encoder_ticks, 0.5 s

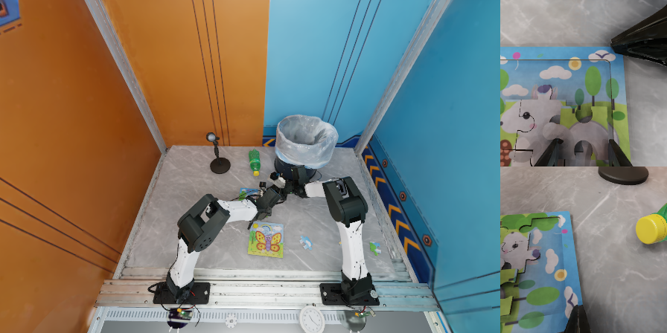R joints 17 131 75 9 -47 -38, 452 -39 17, 23 83 -50, 96 -26 1, 0. L joints -48 118 70 -13 -25 -35, 365 8 20, 61 -5 -79, -10 -99 -2, 39. Camera -122 48 897, 64 1 -77, 1 -100 -1
2239,3540,2903,2152,1510,1610,0,1503,3388,2847,1902,1763,1654,39

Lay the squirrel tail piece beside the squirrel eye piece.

2241,3550,2900,2133,1529,1611,0,1501,3387,2851,1922,1753,1653,36
